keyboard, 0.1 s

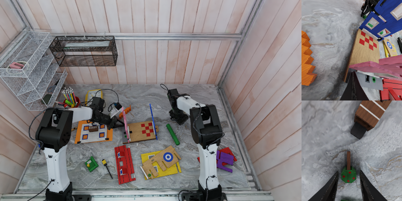R 176 863 552, 21 97 15, 59 0 -81, 45. L -165 843 511, 81 58 5, 36 -45 -82, 1. Camera 877, 0 77 64, 100 0 0

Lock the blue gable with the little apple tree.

R> x1
